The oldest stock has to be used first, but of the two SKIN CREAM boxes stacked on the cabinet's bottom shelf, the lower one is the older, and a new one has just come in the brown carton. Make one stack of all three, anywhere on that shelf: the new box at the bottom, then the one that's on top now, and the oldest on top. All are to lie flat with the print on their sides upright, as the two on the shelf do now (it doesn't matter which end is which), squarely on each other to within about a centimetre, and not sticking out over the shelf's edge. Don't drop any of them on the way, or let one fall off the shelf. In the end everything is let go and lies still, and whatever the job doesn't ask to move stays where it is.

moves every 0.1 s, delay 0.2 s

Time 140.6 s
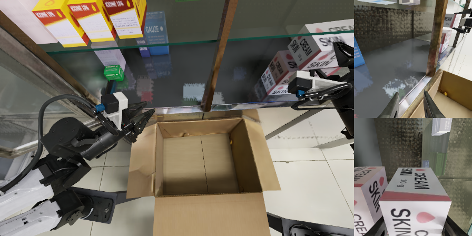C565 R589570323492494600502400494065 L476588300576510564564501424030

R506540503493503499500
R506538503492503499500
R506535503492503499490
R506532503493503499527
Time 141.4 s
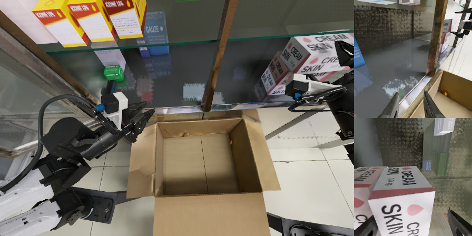C565 R589573323492493599502400493091 L476588300576510564564501424030

R506533503492503498500
R506534503491503498500
R506534503492503499500
R506533503492503499500
R506533503492503499500
R506534503491503499500
R506534503492503499500
R506533503492503499500
R506534503491503499500
R506533503492503499500
R506533503492503498500
R506534503492503499500
R506533503492503499500
R506533503492503498500
R506534503491503498500
R506534503491503499500
R506533503492503499500
R506533503492503499500
R506533503492503499500
R506534503491503499500
R506534503491503498500
R506533503492503499500
R507539503491504498500
R507545503490504498500
R508549503489504498500
R508553503488504498500
R508555503488505498500
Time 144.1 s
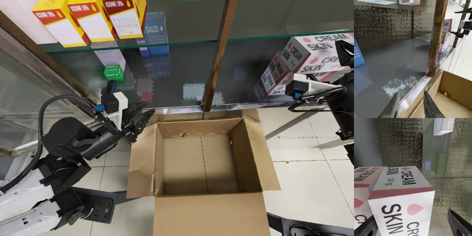C565 R589573323492493599502400493092 L476588300576510564564501424030

R508550503489504498500
R508549503489505498500
R508552502488504498500
R508555502487504498500
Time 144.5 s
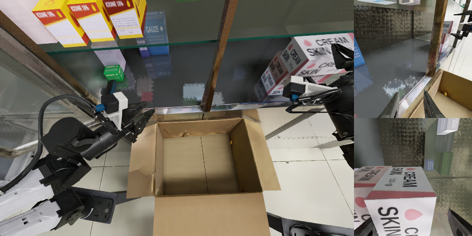C565 R589575323493493600502400493092 L476588300576510564564501424030

R508557502486504498500
R508557502486504498500
R508555502487504498500
R508553502487504498500
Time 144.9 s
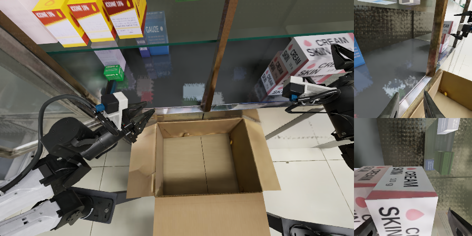C565 R589576323493493600502400493092 L476588300576510564564501424030

R508553502487504498500
R508553502487504498500
R508553501487504498500
R507553501486504498500
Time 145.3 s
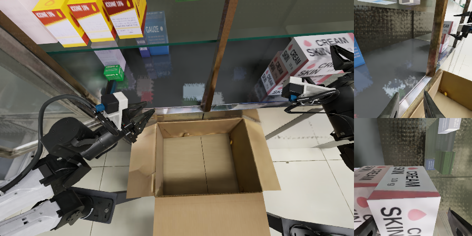C565 R589576324494493600502400493092 L476588300576510564564501424030

R507553501486504498500
R507552501487504498500
R507552501487503498500
R506552501487503498500
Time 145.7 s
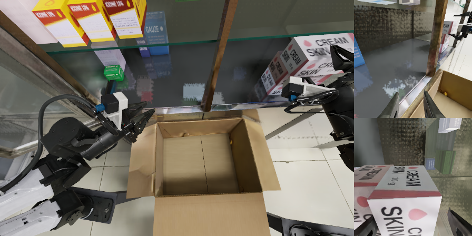C565 R589576324494493600502400493092 L476588300576510564564501424030

R506552501487503498500
R506552501486503498500
R506552501487503498500
R506552501487503498500
R506552501487503498500
R506552501486503498500
R506552501486503498500
R506552501487503498500
R506552501487503498500
R506552501487503498500
R506552501487503498500
R506552501487503498500
R506552501486503498500
R506552501486503498500
R506543501489503498500
R506536500491503498500
R506536500491502498500
